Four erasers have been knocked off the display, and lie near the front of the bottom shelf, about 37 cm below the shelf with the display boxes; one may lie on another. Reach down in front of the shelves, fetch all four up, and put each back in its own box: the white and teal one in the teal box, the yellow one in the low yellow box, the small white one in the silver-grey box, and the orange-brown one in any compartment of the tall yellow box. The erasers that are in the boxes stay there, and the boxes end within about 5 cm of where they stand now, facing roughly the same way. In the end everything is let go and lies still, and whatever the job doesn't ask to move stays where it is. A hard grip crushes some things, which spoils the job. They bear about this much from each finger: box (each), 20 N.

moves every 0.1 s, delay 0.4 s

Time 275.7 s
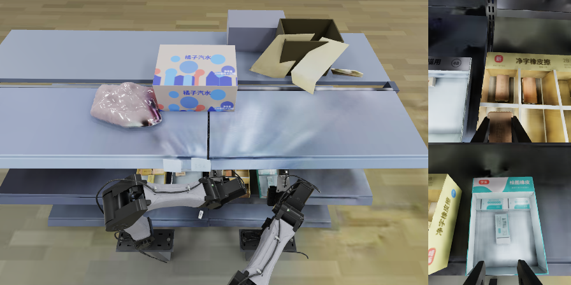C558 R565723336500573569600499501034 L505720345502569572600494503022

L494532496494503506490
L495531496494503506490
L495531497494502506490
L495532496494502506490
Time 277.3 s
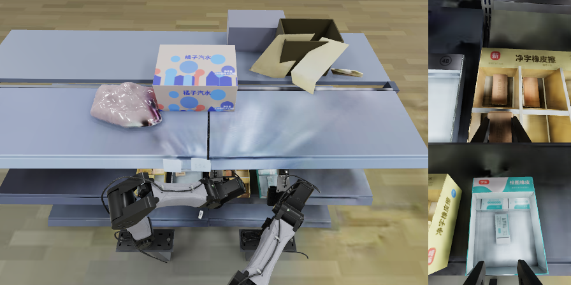C558 R565723336500573569600499501034 L506726346503570572600493502022

L496508496493502505490
L495502495493502505490
L495495494494501505490
L494495493494501504490
L493496492495501504490
L494497493497501503490
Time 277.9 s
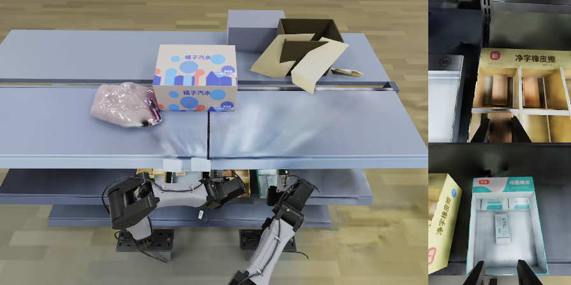C558 R565723336500573569600499501034 L506726347503570572600494501022

L495498494497501502490
L495501494497501502490
L495502494497501502490
L495504494497501502490
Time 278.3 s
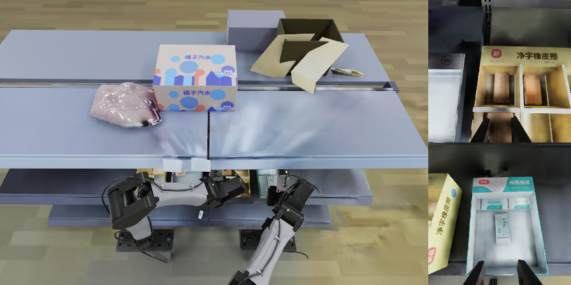C558 R565723336500573569600499501034 L506726346502572570600496501022

L495506494497501502490
L495506494497501502490
L494507493497501503490
L494506493497501503490
L494506494497501503490
L494506494497501503490
L494506493497501503490
L494506494497501503490
L494506495497500502490
L494506495497500502490
L494506495497500502490
L495498496497500502490
L495490495497500503490
L494487494497500503490
L495485494
L503481500502499497490
L509480503504499494490
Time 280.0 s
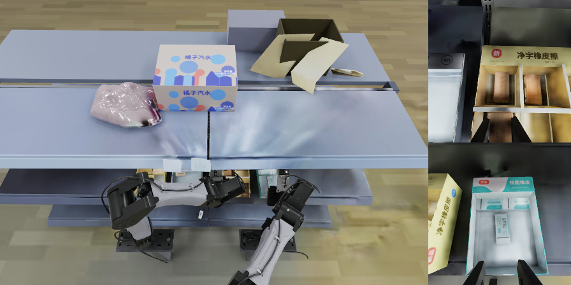C558 R565723336500573569600499501034 L505726346502572569600496501022

L511482505505499494490
L511485505505500494490
L511487505505500494490
L511488505505500494490
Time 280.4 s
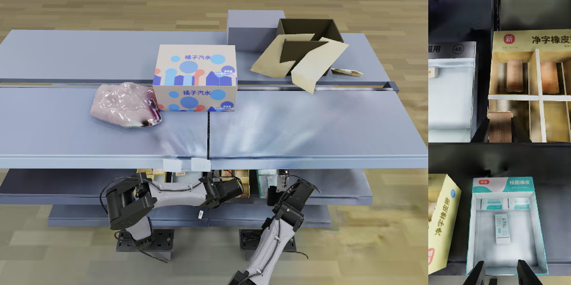C558 R565723336500573569600499501034 L501728343497577564600503501022

L511488505505500494490
L511488505505500494490
L510488505505500495490
L511488505505500495490
L510488505505499495490
L510488506505499495490
L508488506505499495490
L507489507504499496490
L505491506504499497490
L504494504503499498490
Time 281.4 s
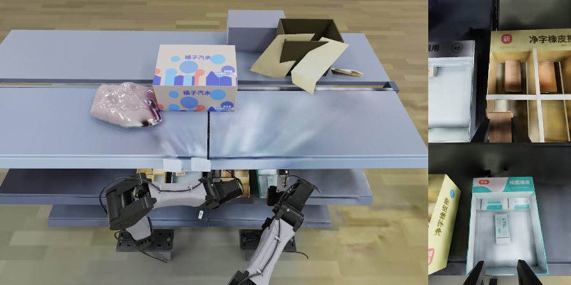C558 R565723336500573569600499501034 L502728342498577564600502500022

L503496503
L502497502
L501499501
hold
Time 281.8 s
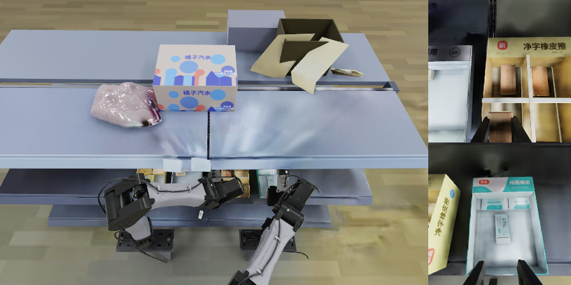C558 R565723336500573569600499501034 L503726343500574567600499501022

hold
hold
L500502499
L500504499
